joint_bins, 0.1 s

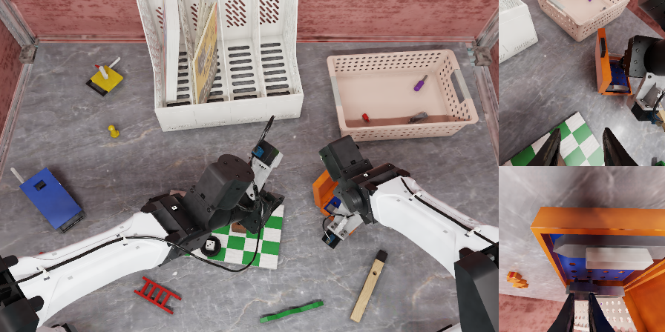R joints 25 97 55 -36 26 -117, 319 -238 43, 35 -33 -88, 65 76 -2, 14. L joints -47 93 56 -4 3 -12, 290 -33 124, 46 -59 -67, -66 -73 19, 43. Camera 12 -6 847, 42 1 -91, 2 -100 -1

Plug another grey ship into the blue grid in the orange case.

128 128 128 128 128 128 0 128 128 128 128 128 128 121
